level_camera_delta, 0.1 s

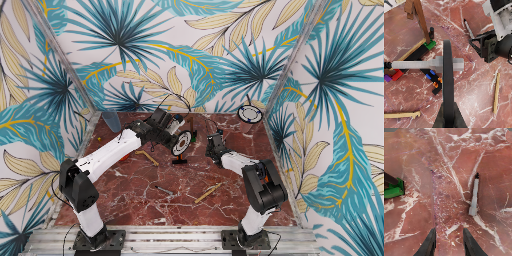R 141 837 527, 5 74 67, 99 7 -16, 36. L -59 692 477, 46 81 36, 74 -12 -66, 9. Camera 911, 2 78 63, 100 -2 0

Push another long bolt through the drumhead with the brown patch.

R527507501505517494501 L500500500500500500491
